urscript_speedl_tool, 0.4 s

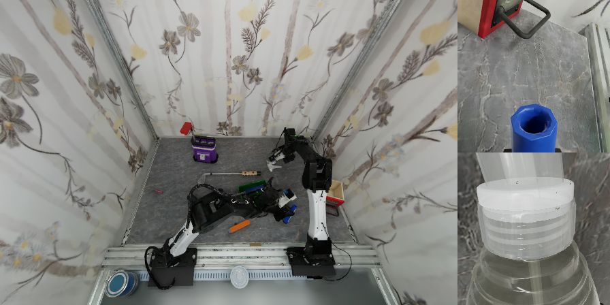R 361 868 669, 2 96 29, -43 -26 87, 69. L 310 815 294, 91 42 -5, 12 -37 -92, 23. Camera 897, 1 78 63, 100 -1 0

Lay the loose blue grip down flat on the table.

speedl(in_tool([0.000, 0.000, 0.000, 0.00, 0.00, 0.00]), a=5) # right
rq_move(179) # right
speedl(in_tool([-0.014, -0.025, -0.009, 0.22, -0.32, -0.59]), a=5) # left
rq_move(255) # left
